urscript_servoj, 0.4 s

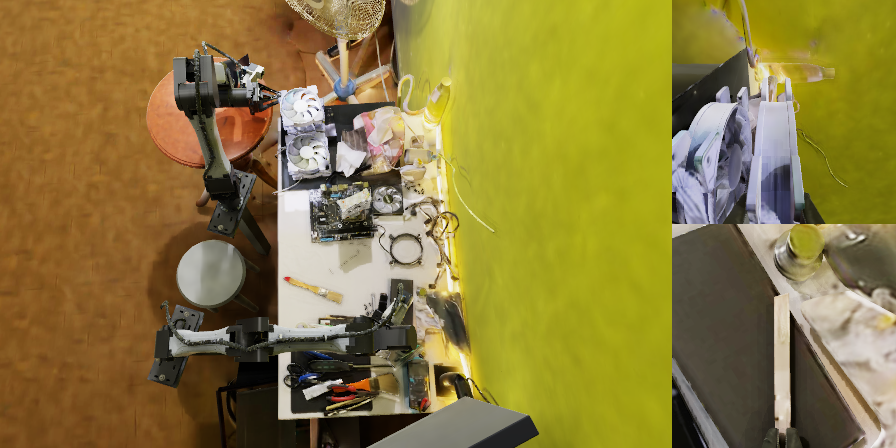R joints 18 151 135 -45 -18 -52, 571 17 28, 35 44 -83, 92 -31 22, 6. L joints 112 119 62 -61 86 29, 48 553 96, 94 34 -7, 7 0 100, 25. Camera 437 -119 1255, -9 28 -96, 96 29 0
servoj([0.3103, 2.6350, 2.3532, -0.7807, -0.3139, -0.9143]) # right
rq_move(240) # right
servoj([1.9514, 2.0737, 1.0799, -1.0597, 1.4954, 0.5064]) # left
rq_move(187) # left

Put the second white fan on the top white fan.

servoj([0.3109, 2.6335, 2.3547, -0.7776, -0.3172, -0.9167]) # right
rq_move(255) # right
servoj([1.9458, 2.1519, 1.1173, -1.0747, 1.4917, 0.5353]) # left
rq_move(255) # left
